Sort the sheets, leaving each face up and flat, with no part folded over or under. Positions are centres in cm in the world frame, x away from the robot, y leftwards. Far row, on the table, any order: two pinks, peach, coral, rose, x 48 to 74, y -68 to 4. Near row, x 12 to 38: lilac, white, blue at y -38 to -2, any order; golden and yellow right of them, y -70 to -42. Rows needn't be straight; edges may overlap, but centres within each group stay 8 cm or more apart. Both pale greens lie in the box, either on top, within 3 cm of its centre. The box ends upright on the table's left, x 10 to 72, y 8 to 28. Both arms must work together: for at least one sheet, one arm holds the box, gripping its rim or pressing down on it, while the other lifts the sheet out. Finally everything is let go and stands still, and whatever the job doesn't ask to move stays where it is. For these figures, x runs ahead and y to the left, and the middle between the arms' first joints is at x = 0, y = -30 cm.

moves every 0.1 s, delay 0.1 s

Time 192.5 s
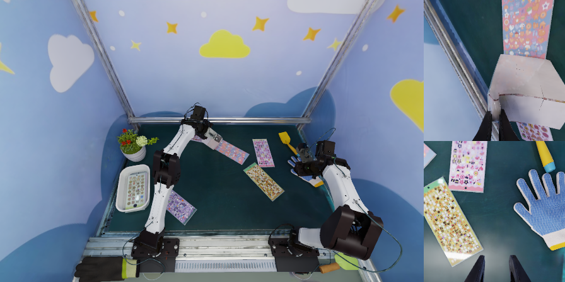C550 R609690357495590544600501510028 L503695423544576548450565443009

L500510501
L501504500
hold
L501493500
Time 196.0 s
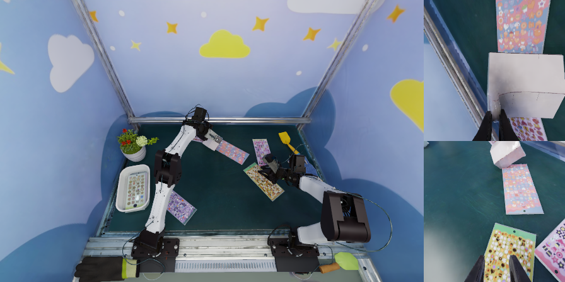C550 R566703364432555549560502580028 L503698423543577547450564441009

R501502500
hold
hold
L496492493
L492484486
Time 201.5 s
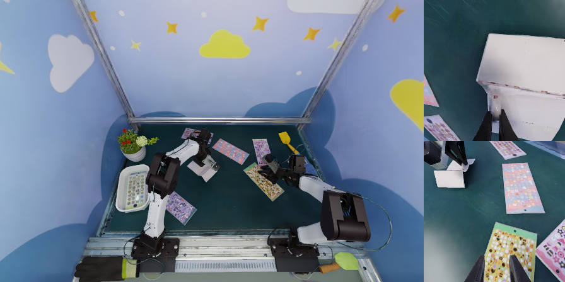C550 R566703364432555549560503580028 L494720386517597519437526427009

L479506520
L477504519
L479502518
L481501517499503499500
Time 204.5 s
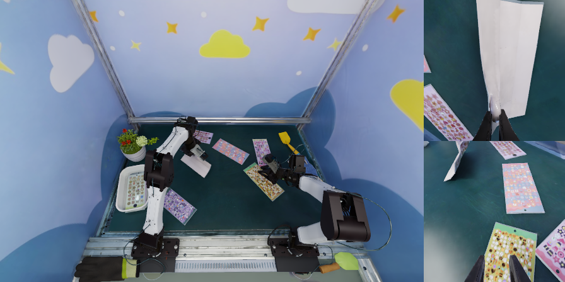C550 R566703364432555549560503580028 L478710392514599509435516426009

L495482500505500502500
L495482501505500502500
L496483500504499501500
L497490500
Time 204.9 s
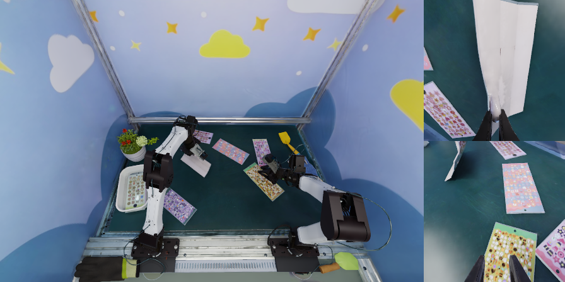C550 R566703364432555549560503580028 L478707392513599511435517426009

L498498499
L499503500
L499504500
L499504499
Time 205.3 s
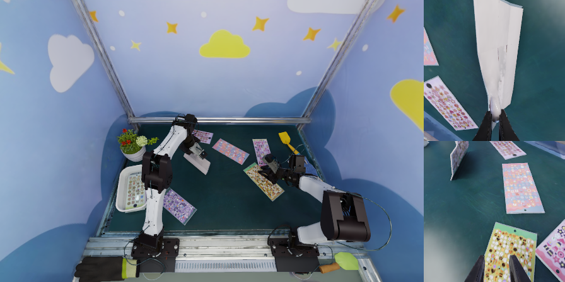C550 R566703364432555549560503580028 L477704392513598513435518426009

L500504499
L500504499
L500503499
L500503500
L500503500
L500503500
L495499494502499498500
L490496488505499495500
L486491482512497491500
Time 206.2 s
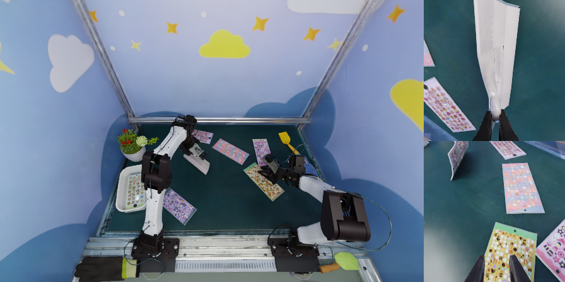C550 R566703364432555549560503580028 L476706390512599511435516425009

L488481486520496486500
L492480490526495482500
L496483495529495481500
L498491496528493481500
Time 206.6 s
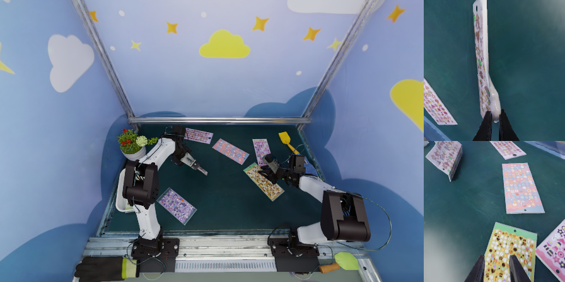C550 R566703364432555549560503580028 L467707376520595524444531424009

L499494498528492482500
L500495500528492484500
L500495501527492486500
L500496502525492488500
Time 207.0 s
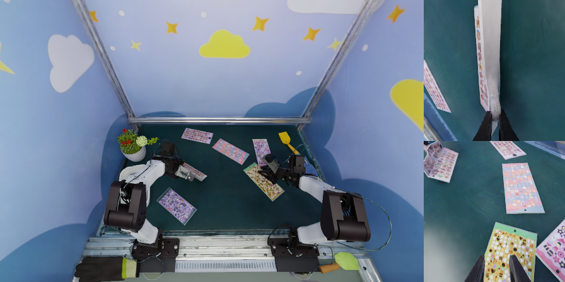C550 R566703364432555549560503580028 L463712367527588540454548425009

L499497502522493489500
L498499503519494491500
L498501502517495492500
L499501504514497494500
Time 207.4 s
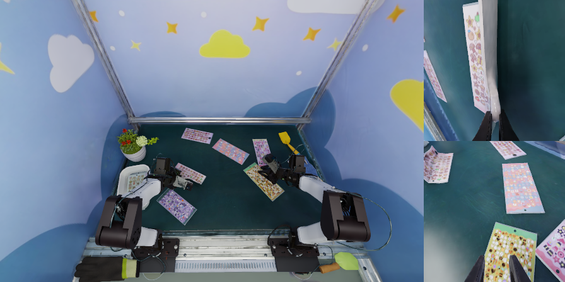C550 R566703364432555549560503580028 L460718360528580553464560428009

L499502504512498495500
L502495510511500496500
L504489513510501496500
L505486514509501496500
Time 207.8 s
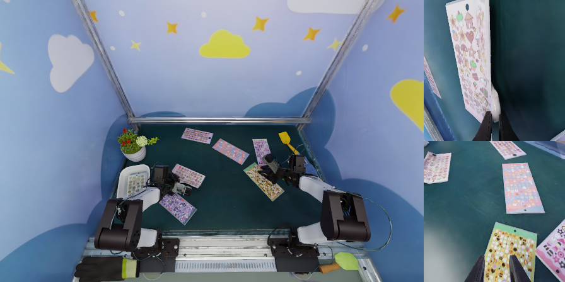C550 R566703364432555549560503580028 L458722357528577557467564430009

L505487512507501497500
L505489510506501497500
L505490509506501497500
L504491508505501498500
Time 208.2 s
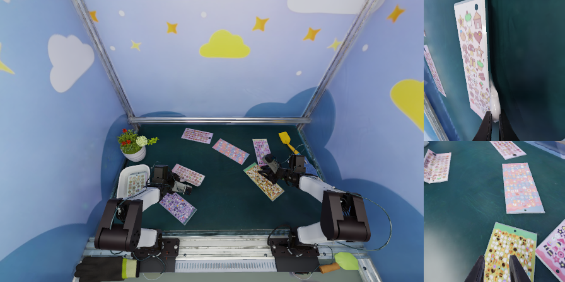C550 R566703364432555549560503580028 L459721359529575560468566432009

L503493506503501498500
L502496503
L501497502
L500498502
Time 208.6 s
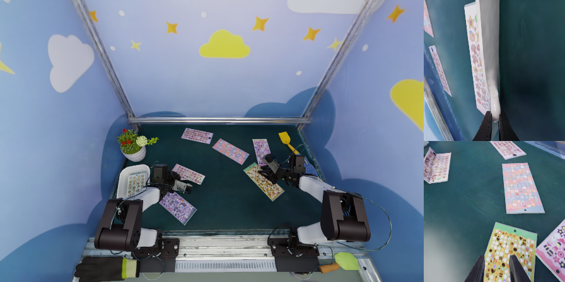C550 R566703364432555549560503580028 L460720360531573562469569435009

L500498502
L500498502
L500498501
L500499501
L500499501
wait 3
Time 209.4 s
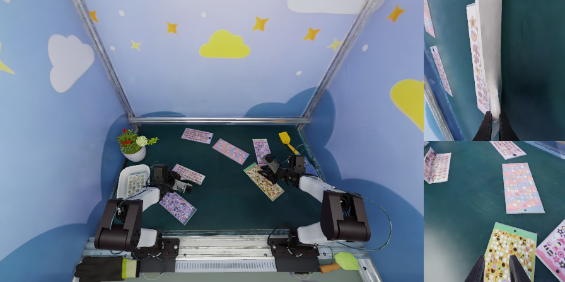C550 R566703364432555549560503580028 L460719361531572562469569435009

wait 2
L498504497503500499500
L497509494506500498500
L503510504505501498500
L511508514503504499500
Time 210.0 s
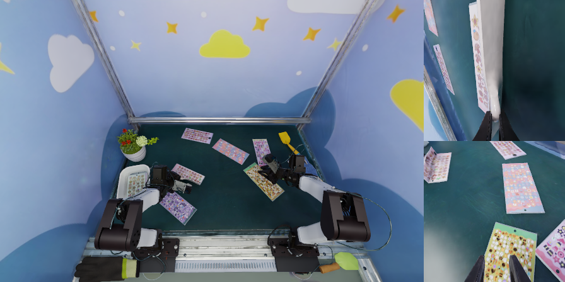C550 R566703364432555549560503580028 L459720360532570564470571437009

L518503528502505499500
L522501532501506500500
L521506529499506500500
L520505529500505500500
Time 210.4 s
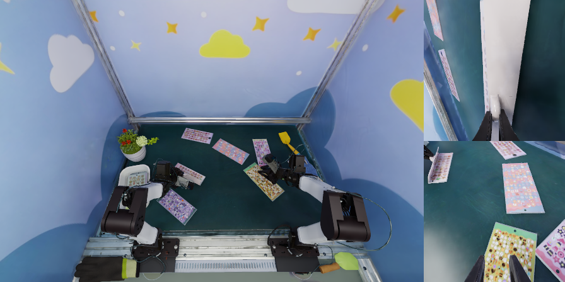C550 R566703364432555549560503580028 L464720369536568564468573440009

L520506528500505500500
L521506528499506501500
L521506528499506501500
L521507527498506501500
